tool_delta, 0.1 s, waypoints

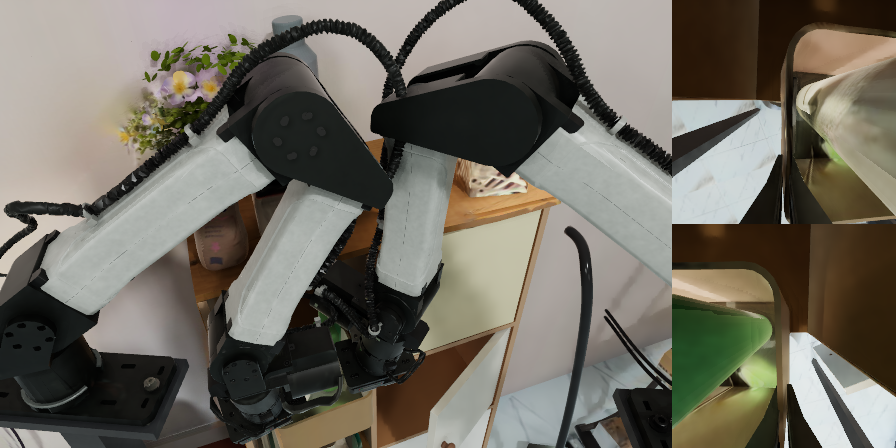R 7 617 429, -18 95 25, 94 9 33, 6. L -130 615 375, -5 94 34, 91 -10 40, 5. Camera 410, -4 60 80, 100 6 0

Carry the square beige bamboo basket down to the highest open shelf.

R500500500500500500511 L500500502501498499495
